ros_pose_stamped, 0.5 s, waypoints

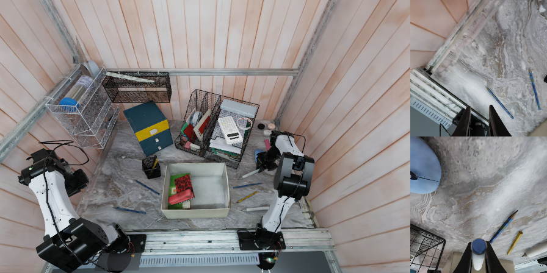R 319 -353 63, -9 27 -96, -92 -39 -3, 16. L 176 452 203, 20 16 -97, 64 -77 1, 22. Camera -120 -55 886, 63 -1 -77, -2 -100 0
right_pose: {position: {x: 0.3191, y: -0.3530, z: 0.0626}, orientation: {x: -0.825, y: 0.547, z: 0.112, w: 0.090}}
right_gripper: {position: 0.0160}
left_pose: {position: {x: 0.1761, y: 0.4523, z: 0.2026}, orientation: {x: -0.933, y: -0.335, z: -0.122, w: 0.041}}
left_gripper: {position: 0.0222}

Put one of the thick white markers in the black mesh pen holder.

right_pose: {position: {x: 0.2836, y: -0.3401, z: 0.2040}, orientation: {x: -0.702, y: 0.692, z: -0.147, w: 0.087}}
right_gripper: {position: 0.0000}
left_pose: {position: {x: 0.1760, y: 0.4522, z: 0.2026}, orientation: {x: -0.933, y: -0.335, z: -0.122, w: 0.041}}
